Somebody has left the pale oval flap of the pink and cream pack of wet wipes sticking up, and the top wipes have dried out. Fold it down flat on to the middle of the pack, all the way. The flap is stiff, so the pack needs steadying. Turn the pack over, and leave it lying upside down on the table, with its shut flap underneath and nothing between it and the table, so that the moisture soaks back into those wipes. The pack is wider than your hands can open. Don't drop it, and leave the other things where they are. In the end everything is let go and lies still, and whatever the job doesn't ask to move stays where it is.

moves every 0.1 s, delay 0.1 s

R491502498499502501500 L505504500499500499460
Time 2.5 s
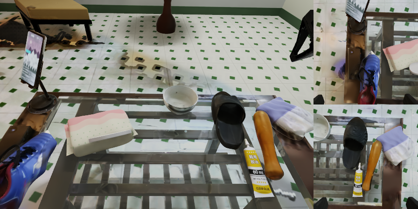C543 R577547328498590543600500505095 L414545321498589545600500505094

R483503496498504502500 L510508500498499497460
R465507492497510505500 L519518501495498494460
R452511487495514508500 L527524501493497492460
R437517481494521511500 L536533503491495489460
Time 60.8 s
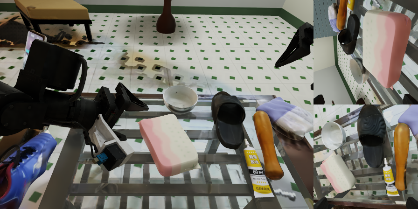C543 R575561332468589533588541476094 L490585317575558533448582476094

L499502500
L500502500
L500502500
L500502500
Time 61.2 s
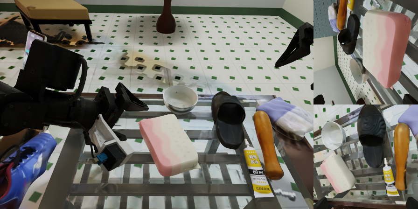C543 R575561332468589533588541476094 L490585317575558533448582476094

L500502500
L499502500
hold
hold
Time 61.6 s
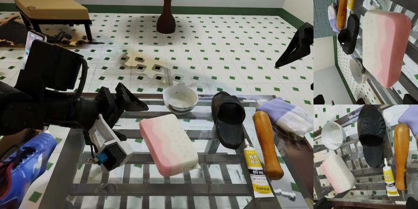C543 R575561332468589533588541476094 L490585317575558533447581476094

done
